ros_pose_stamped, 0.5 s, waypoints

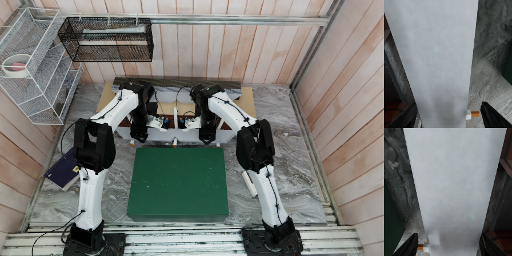R 405 -95 68, -2 -1 -100, 100 -7 -2, 74. L 416 170 71, -4 1 -100, -100 8 4, 74. Camera -123 -11 898, 56 -2 -83, -2 -100 1
right_pose: {position: {x: 0.4053, y: -0.0955, z: 0.0683}, orientation: {x: -0.730, y: -0.683, z: 0.011, w: 0.002}}
right_gripper: {position: 0.0741}
left_pose: {position: {x: 0.4164, y: 0.1703, z: 0.0711}, orientation: {x: 0.678, y: -0.735, z: -0.019, w: 0.010}}
left_gripper: {position: 0.0739}

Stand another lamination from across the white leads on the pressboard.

right_pose: {position: {x: 0.4112, y: -0.0936, z: 0.0710}, orientation: {x: -0.730, y: -0.683, z: -0.007, w: -0.004}}
right_gripper: {position: 0.0738}
left_pose: {position: {x: 0.4215, y: 0.1694, z: 0.0713}, orientation: {x: 0.682, y: -0.731, z: -0.004, w: 0.000}}
left_gripper: {position: 0.0736}
